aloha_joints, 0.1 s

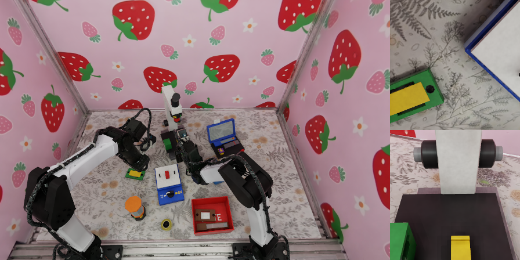R joints 41 114 56 37 19 7, 434 -8 98, 88 32 -34, 34 -94 0, 23. L joints -25 97 79 -63 2 10, 307 155 124, 14 -10 -98, -58 -81 0, 42. Camera -141 -67 884, 64 -1 -77, -2 -100 -1
[-0.442, 1.692, 1.380, -1.092, 0.028, 0.173, 0.44, 0.711, 1.986, 0.976, 0.642, 0.327, 0.123, 0.25]

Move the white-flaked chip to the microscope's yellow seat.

[-0.442, 1.692, 1.380, -1.092, 0.028, 0.173, 0.44, 0.688, 2.074, 1.074, 0.630, 0.304, 0.112, 0.19]
